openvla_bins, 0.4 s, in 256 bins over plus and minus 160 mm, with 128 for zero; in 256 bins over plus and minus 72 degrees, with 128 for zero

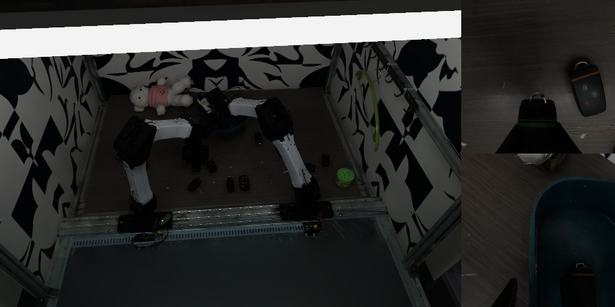R -96 -155 1560, -37 12 92, 74 -56 37, 42. L -139 43 1399, -2 54 84, 100 -1 3, 33. Camera 1138, 0 -66 -75

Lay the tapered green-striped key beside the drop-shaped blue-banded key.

128 129 128 128 128 128 117 176 170 108 129 131 127 0
